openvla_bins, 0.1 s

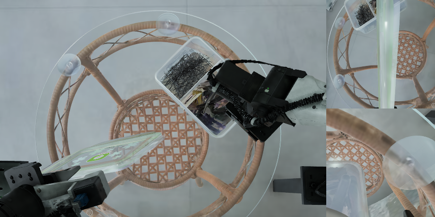R 179 25 835, 1 20 98, 70 70 -14, 37. L -136 102 596, 47 -30 83, 33 93 15, 11. Camera 854, -1 -20 -98

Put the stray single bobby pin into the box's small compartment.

128 129 131 128 128 128 99 128 128 128 128 128 128 0
